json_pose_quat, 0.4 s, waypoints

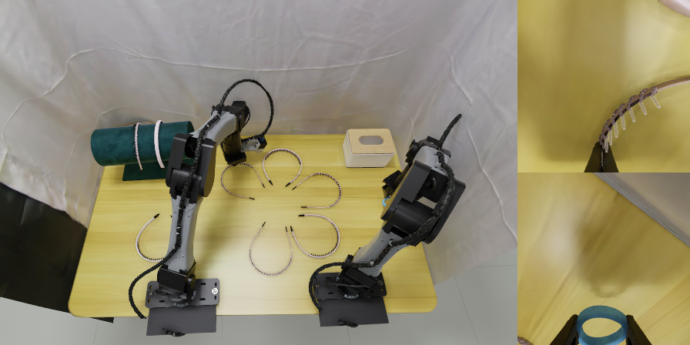R 233 -402 52, -3 2 -100, -86 -51 2, 39. L 419 87 13, -1 1 -100, -96 -29 1, 3. Camera -161 26 925, 51 -2 -86, -5 -100 0
{"right": {"position": [0.233, -0.402, 0.052], "rotation": [0.001, 0.868, -0.496, -0.017], "gripper": 0.039}, "left": {"position": [0.419, 0.087, 0.013], "rotation": [0.001, -0.802, 0.597, 0.006], "gripper": 0.003}}

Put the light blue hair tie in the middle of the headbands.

{"right": {"position": [0.235, -0.403, 0.059], "rotation": [0.000, 0.868, -0.497, -0.007], "gripper": 0.033}, "left": {"position": [0.419, 0.085, 0.015], "rotation": [0.001, -0.801, 0.598, 0.005], "gripper": 0.000}}
